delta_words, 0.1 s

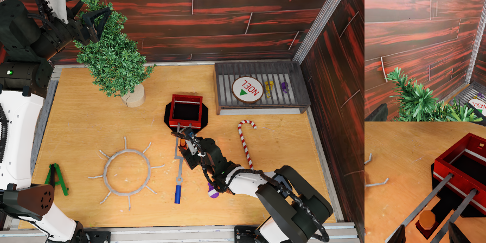R 0 846 338, -54 53 65, 77 0 64, 48. L -217 390 513, 58 0 81, 81 0 -58, 77. Camera 924, -1 89 46, 100 2 0

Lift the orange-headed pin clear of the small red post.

R left 7 down 7 away 9 tipaway 0 close 1 L right 1 down 4 away 3 tipaway 0 close 41
